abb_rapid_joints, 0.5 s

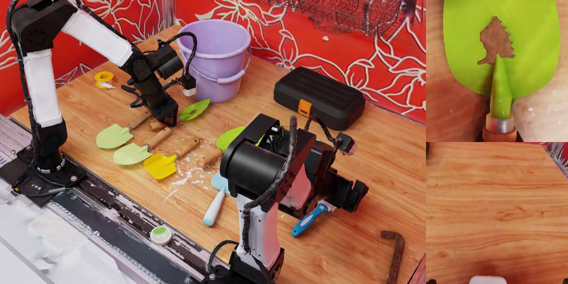R joints 5 83 17 39 16 -1, 351 -318 69, 88 -19 -44, -15 -98 13, 92. L joints -22 95 47 -22 -1 -3, 311 186 14, 35 -11 -93, -30 -95 0, 21. Camera -440 -563 856, 59 47 -66, 63 -78 1
T_ROB_R: MoveAbsJ [4.8,83.2,16.8,38.8,15.6,-0.7], vmax, fine, tool0;
T_ROB_R: g_MoveTo 91.8;
T_ROB_L: MoveAbsJ [-21.7,94.7,46.6,-21.7,-1.1,-2.8], vmax, fine, tool0;
T_ROB_L: g_MoveTo 20.6;

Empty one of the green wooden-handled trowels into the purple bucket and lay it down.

T_ROB_L: MoveAbsJ [-22.4,91.8,45.6,-23.4,-1.3,-3.6], vmax, fine, tool0;
T_ROB_L: g_MoveTo 10.0;
